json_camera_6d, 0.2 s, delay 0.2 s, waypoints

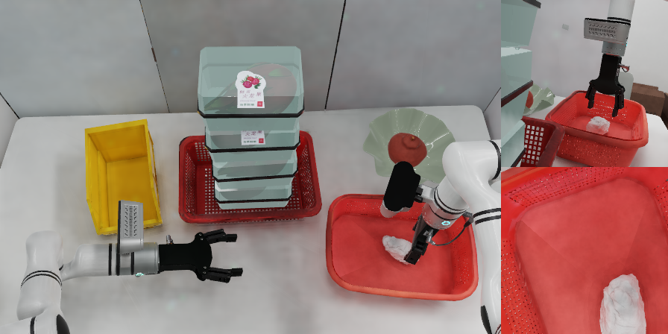R 332 153 943, 1 50 87, 41 -79 45, 62. L -34 166 881, 97 1 26, 16 75 -64, 62. Camera 967, -1 -50 -87
{"right": {"position": [0.332, 0.153, 0.943], "rotation": [-0.913, -0.351, 0.209, 0.408, -0.792, 0.454], "gripper": 0.062}, "left": {"position": [-0.034, 0.166, 0.881], "rotation": [0.200, -0.660, -0.724, 0.160, 0.751, -0.640], "gripper": 0.062}}

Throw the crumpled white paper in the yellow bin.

{"right": {"position": [0.329, 0.179, 0.983], "rotation": [-0.898, -0.379, 0.226, 0.441, -0.778, 0.448], "gripper": 0.030}, "left": {"position": [-0.034, 0.166, 0.881], "rotation": [0.200, -0.660, -0.724, 0.160, 0.751, -0.640], "gripper": 0.062}}
